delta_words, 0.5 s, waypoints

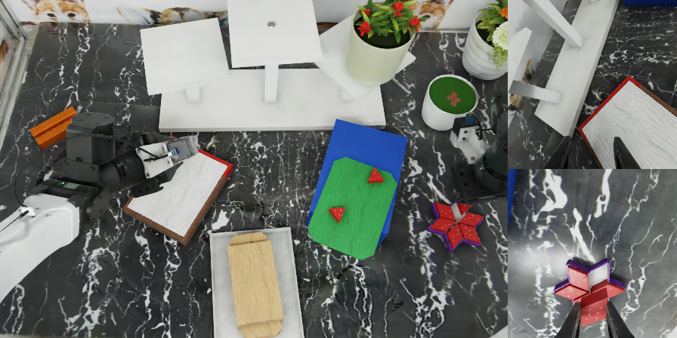R 369 765 322, 0 100 1, 99 -1 15, 25. L -150 728 392, 54 59 60, 33 51 -80, 39. Camera 836, -1 90 44, 100 1 0

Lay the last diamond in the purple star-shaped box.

R right 6 down 24 tipaway 1 ccw 1 close 6 L right 0 tipaway 0 open 1
